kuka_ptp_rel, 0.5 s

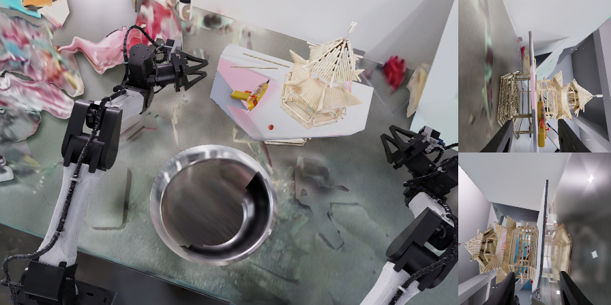R joints -25 158 116 45 -75 88, 616 -387 113, 64 77 1, 8 -5 -100, 46. L joints 3 160 120 41 61 -88, 657 167 106, 53 -85 1, -5 -2 100, 47. Camera -4 6 859, 49 2 -87, 26 -96 12

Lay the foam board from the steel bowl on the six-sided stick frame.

R: PTP_REL {A1 0.07, A2 -0.21, A3 0.07, A4 -1.30, A5 -0.07, A6 -0.88}
R: GRIP(47.0)
L: PTP_REL {A1 -0.04, A2 -0.21, A3 -0.53, A4 0.47, A5 -0.16, A6 -0.13}
L: GRIP(47.1)
